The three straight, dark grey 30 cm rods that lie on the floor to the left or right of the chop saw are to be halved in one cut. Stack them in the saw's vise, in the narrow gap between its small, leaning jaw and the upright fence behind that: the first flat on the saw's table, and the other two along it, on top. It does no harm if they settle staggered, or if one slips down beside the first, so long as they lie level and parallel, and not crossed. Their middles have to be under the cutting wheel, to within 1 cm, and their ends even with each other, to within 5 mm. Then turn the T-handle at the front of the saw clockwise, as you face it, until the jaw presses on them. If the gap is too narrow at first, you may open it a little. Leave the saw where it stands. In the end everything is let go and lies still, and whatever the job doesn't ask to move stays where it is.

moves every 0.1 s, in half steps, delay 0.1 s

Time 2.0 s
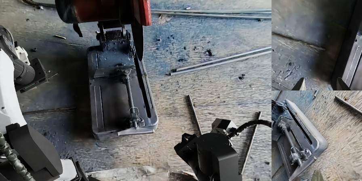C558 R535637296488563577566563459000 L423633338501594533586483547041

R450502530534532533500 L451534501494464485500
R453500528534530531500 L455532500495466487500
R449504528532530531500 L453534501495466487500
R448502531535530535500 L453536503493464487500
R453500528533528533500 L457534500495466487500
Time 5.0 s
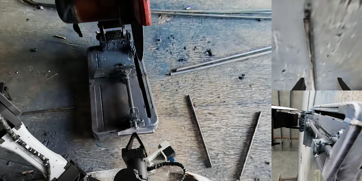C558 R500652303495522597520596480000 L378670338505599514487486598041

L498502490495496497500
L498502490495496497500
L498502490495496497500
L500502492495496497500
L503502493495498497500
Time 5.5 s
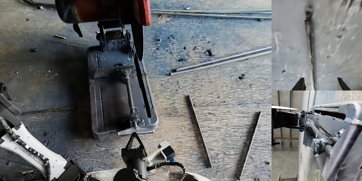C558 R500652303495522597520596480000 L377670338505599514485487598041

L504502493
L503500495
hold
hold
hold
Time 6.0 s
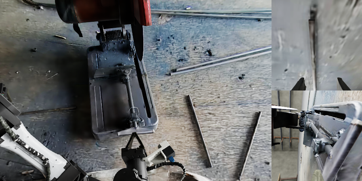C558 R500652303495522597520596480000 L378670337506599512484489598041

hold
R497498513 L508518500497500497500
R496496526 L518536498494502491500
R493492539 L528552496491502488500
R492490545502500501500 L534564496489502486500
R472502529 L532560495489502486500
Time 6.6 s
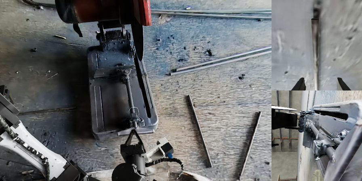C558 R499652307496523597519596479000 L379674336510599509484492598041

R453518511 L523552501491502490500
R452538499 L515542503494502493500
R462548495 L509536504497502495500
R487560499 L507528504
R507562503503502505500 L507524504497502497500
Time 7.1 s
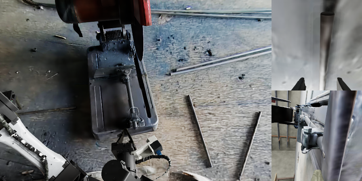C558 R491661309494523597522595479000 L382684335517598503483500599041

R534556506503502505500 L505516505
R553550506503502505500 L506512507
R571524512504502509500 L504508507
R577506515506500507500 L504508507
R575476513506498507500 L504508507
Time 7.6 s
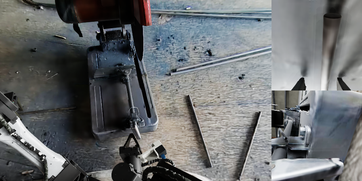C558 R499672310496524597521595477000 L382685335518598503483500599041

R573460514507498503500 L504508507
R551434508507496503500 L504508507
R530414507507492504500 L504508507
R508412500504492501500 L503508505
R497422497501494498500 L505508503
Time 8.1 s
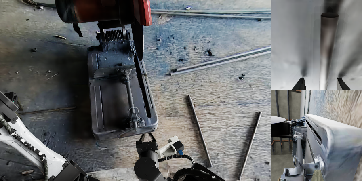C558 R511664312497523597518596478000 L382685335518598503484500599041

R472426496 L504508501
R455442494 L504508501
R443480487493498489500 L504508501
R444502482491502490500 L504508501
R445522484494504493500 L504506499
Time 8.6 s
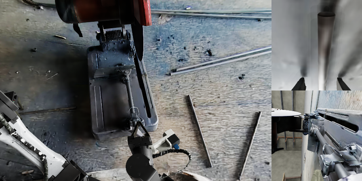C558 R502649311492519598517597482000 L382685335518598503484500599041

R446538488497506495500 L504506499
R461558491497506497500 L504506499
R474564494500506500500 L504506499
R498560499503506505500 L504506499
R511556504506506509500 L504506501
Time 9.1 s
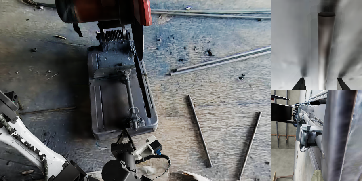C558 R491660309493524597523595478000 L382685335518598503484500599041

R532552507504504507500 L504506501
R545538506504504507500 L504508501
R547522507506504507500 L504506499
R532506507506502507500 L504506499
R526500504505498505500 L504506499
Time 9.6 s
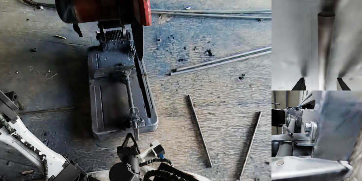C558 R496671310496524597521595478000 L382685335518598503484500599041

R526494504505498503500 L504508499
R530496505 L504508499
R536498506 L504506501
R538498505 L504506499
R538498505 L504506499
